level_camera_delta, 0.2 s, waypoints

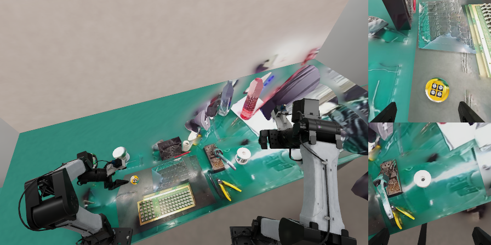R 324 559 376, 0 87 48, 100 0 1, 95. L -307 803 354, 72 64 28, 33 4 -94, 73. Camera 876, -2 76 65, 100 2 0

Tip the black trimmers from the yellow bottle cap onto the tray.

L507494495498499493499
